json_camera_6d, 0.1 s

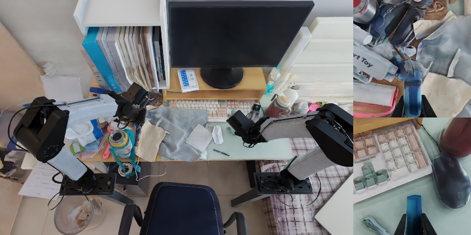R 326 48 925, 30 -11 95, 92 31 -25, 20. L -173 5 907, 7 20 98, 99 14 -9, 21. Camera 895, -1 -48 -88
{"right": {"position": [0.326, 0.048, 0.925], "rotation": [0.264, -0.945, -0.194, 0.918, 0.308, -0.251], "gripper": 0.020}, "left": {"position": [-0.173, 0.005, 0.907], "rotation": [0.153, -0.970, 0.187, 0.986, 0.137, -0.095], "gripper": 0.021}}

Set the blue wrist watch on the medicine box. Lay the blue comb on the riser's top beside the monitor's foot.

{"right": {"position": [0.327, -0.022, 0.887], "rotation": [0.224, -0.937, -0.268, 0.952, 0.269, -0.148], "gripper": 0.017}, "left": {"position": [-0.140, -0.025, 0.855], "rotation": [0.085, -0.986, 0.143, 0.996, 0.080, -0.046], "gripper": 0.017}}
